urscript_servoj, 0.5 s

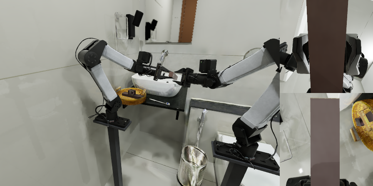R joints 43 75 35 34 -19 107, 261 11 236, 46 88 -11, -35 7 -93, 51. L joints -28 67 38 15 57 -97, 217 33 255, 7 -99 -14, 34 -11 93, 28. Camera -502 -73 429, 86 36 -38, 39 -92 0
servoj([0.7521, 1.3084, 0.6036, 0.5864, -0.3331, 1.8731]) # right
rq_move(116) # right
servoj([-0.4902, 1.1742, 0.6584, 0.2536, 0.9956, -1.6940]) # left
rq_move(181) # left

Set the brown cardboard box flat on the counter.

servoj([0.7651, 1.3179, 0.6032, 0.6184, -0.3176, 1.8885]) # right
rq_move(140) # right
servoj([-0.4902, 1.1742, 0.6584, 0.2535, 0.9934, -1.6940]) # left
rq_move(183) # left
